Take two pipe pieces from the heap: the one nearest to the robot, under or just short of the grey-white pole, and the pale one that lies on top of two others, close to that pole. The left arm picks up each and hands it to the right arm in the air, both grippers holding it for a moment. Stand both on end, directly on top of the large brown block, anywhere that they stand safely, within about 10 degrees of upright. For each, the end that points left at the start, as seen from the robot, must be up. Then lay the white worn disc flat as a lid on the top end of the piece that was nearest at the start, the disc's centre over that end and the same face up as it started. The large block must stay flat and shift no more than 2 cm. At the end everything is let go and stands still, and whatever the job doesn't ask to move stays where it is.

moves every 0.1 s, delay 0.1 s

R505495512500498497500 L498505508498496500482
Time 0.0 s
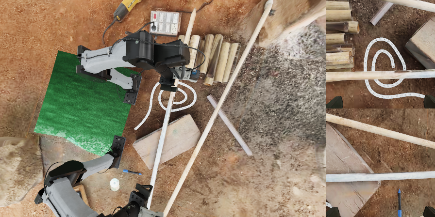C587 R488640159544588484474495403092 L521634284549586486475499403092

R510491524500495495500 L495510515496491499482
R514486534500494492500 L492515523493486498491
R515481537501495489500 L488515526490483497500
R509482528500498490500 L489510519490486497500
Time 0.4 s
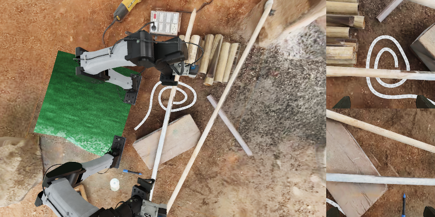C587 R492638168549587489483496401092 L520639291550586490486497401075

R509482527500499490500 L490511517490486497500
R511481529500499490500 L491514519489485496500
R509483525500499491500 L491512517490487497500
R510481525501500490500 L491512517489486497500
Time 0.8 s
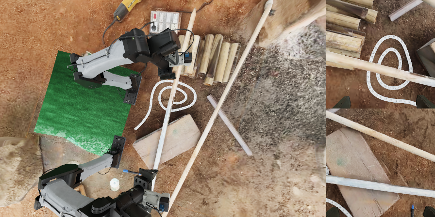C587 R496635179556583493491498400092 L517644300553584493504490401075

R512477528500499488500 L492513520488485496500
R510478524501499490500 L492512516489487496500
R510477524501500489500 L492513516489487496500
R513474527501499488500 L492513518489485495500
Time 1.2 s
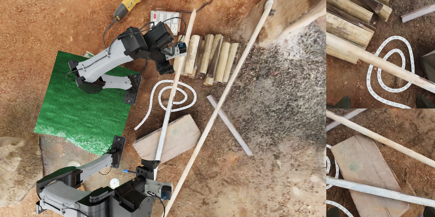C587 R499633189562579497497499400092 L514650309555583496521481404075

R512476524501499489500 L493511516490487496500
R513476524501499489500 L494513516490486496500
R515476527501499488500 L495514519489485494500
R514477524501499490500 L494513515490487495500
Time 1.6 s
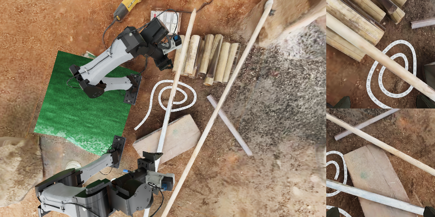C587 R502628199568573502503500400092 L512655318558582500536474411075

R514477524501499490500 L494514515490486495500
R516475528501498488500 L496515518490485495500
R513477524501499489500 L496513515490487496500
R513477525501499490500 L496515516489486496500
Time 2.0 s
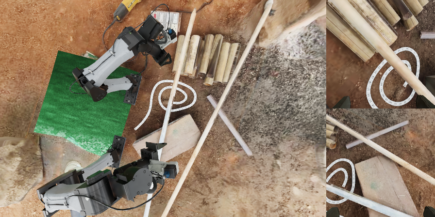C587 R507625210574567507510500400092 L509661326560580504550466421075

R515474528502498489500 L497519519489484495500
R513475525502498489500 L497519515490486496500
R513477525502498490500 L498521514488485497500
R514475528502498489500 L499522518488484496500
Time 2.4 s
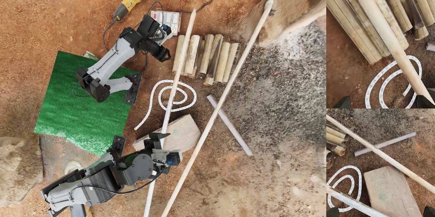C587 R511621219578561512515500401092 L507667334561579508561460432075

R513476525502498489500 L499521515489485496500
R511478523501498490500 L499525515488483497500
R511477522501498490500 L500528517488481496500
R508478516501499492500 L500523512489485497500
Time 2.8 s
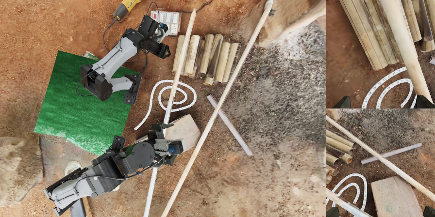C587 R514618229582555517520500402092 L507674341562578513570453446075

R505483507500500494500 L499527511487484497500
R503485500500501495500 L502528516489482496500
R501485499501501495500 L500527514489484497500
R501485500501501495500 L503530508489486499500
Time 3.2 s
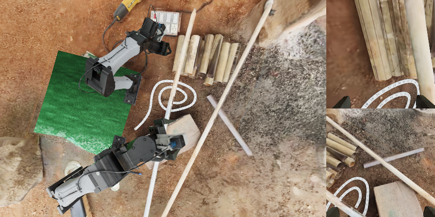C587 R516617232583553518522499402092 L507683348562577516576447463075

R501485500501501496500 L507528508492489499500
R501486499501501496500 L508529506493490500500
R501486500501501496500 L507527502493492500500
R500488499501501496500 L506520499495494500500
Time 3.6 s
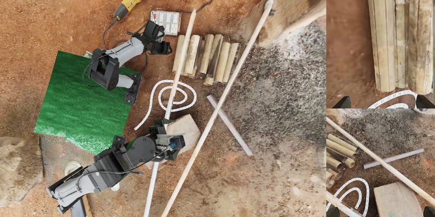C587 R516616232583553518522499402092 L509692352561577519579444475075

R500488500501501496500 L506516498496496500500
R500488500501501496500 L506514497497498500500
R500488499501501496500 L506513497
R500488499501501496500 L506512496
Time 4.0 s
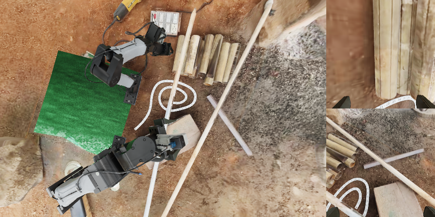C587 R516616232583553518522499402092 L510696353561577519579443480075

R500488499501501496500 L506511496
R500488499501501496500 L506510496
R500488499501501496500 L505511496
R500489499501501497500 L504509496
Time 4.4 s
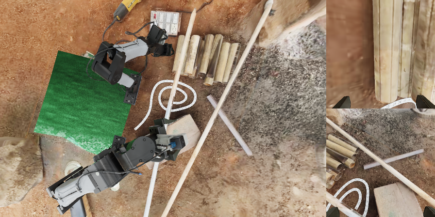C587 R516616232584552518521499402092 L512699353561577519579443480075

R499490499 L502507496
R500492500 L501504496
R500496500 L501503496
R500496500 L501503496
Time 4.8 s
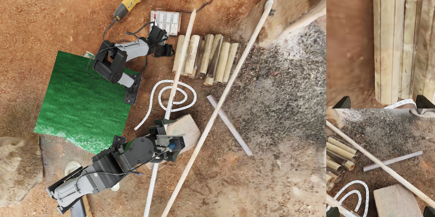C587 R516614232585550518521499402092 L513700353560578519580443480075

R500497500 L501503496
R500497500 L501503497
R500497500 L502503496
R500497500 L501502497
R500497500 L501502497
R500497500 L501502498
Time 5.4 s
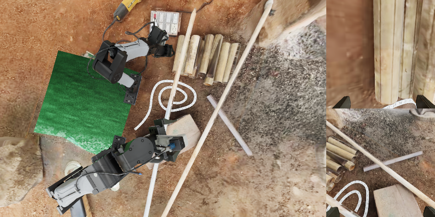C587 R516614232585550518521499402092 L513700353560578518580443481075

R500497500 L501502498
R500497500 L501502498
R500498500 L501502498
L501502498
L500502498
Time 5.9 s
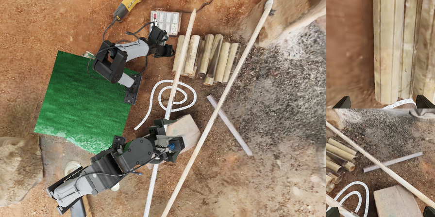C587 R516613232585550518521500402092 L513700353560578518580443481075

hold
hold
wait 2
L510509500
L520518500500501499500
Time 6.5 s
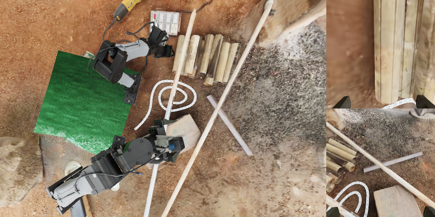C587 R516613232585550518521500402092 L513701352561577518579443480075

L524528498499501499500
L524531498498500499500
L519527498
L515523498
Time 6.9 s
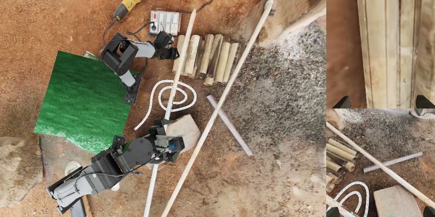C587 R516613232585550518521500402092 L522709352564575517577440477075

L512519500
L512517502
L508512502
L508508503
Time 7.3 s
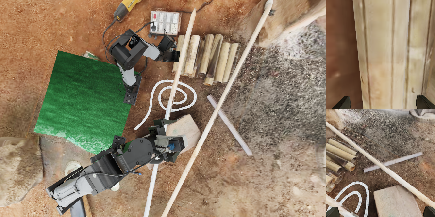C587 R516613232585550518521500402092 L526716351563576516578441479075

L510505505
L510505505
L510503506
L511501507501499498493
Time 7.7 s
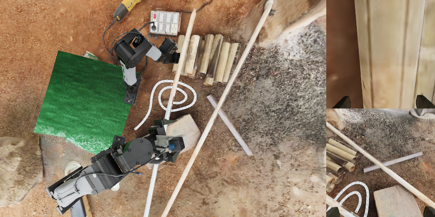C587 R516613232585550518521500402092 L528720350562577516578441480075

L512500508502499498493
L512500508
L512500507
L510497508
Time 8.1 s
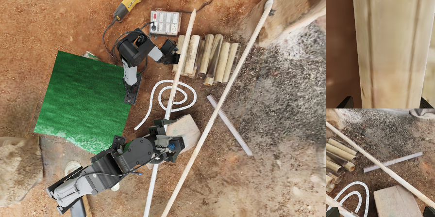C587 R516613232585550518521500402092 L529723350562577516578441480069

L508496507
L506496507
L506496507
L506496507
L506496507
L506496507
